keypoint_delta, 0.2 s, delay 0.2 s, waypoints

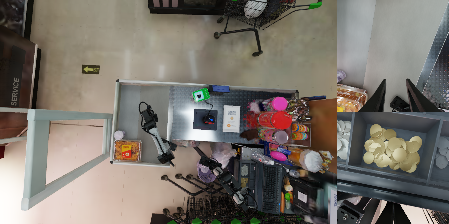R 600 1235 -612, 39 92 7, 12 3 -99, 0. L -140 1167 3, -5 97 24, 98 0 20, 40. Camera 1308, 0 100 4, 100 0 0

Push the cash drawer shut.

R577502490545475501544474501 L500500500495499501504499502
